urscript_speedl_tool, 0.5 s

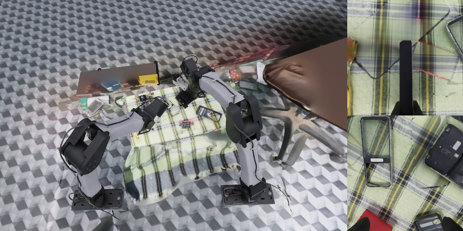R 48 861 529, -20 97 15, 73 4 68, 84. L -131 904 449, -10 86 49, 96 -5 28, 12. Camera 950, -2 89 46, 100 2 0

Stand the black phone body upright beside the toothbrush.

speedl(in_tool([0.001, -0.001, -0.002, 0.01, 0.00, -0.01]), a=5) # right
rq_move(22) # right
speedl(in_tool([-0.005, 0.000, 0.005, 0.00, 0.00, 0.00]), a=5) # left
rq_move(255) # left
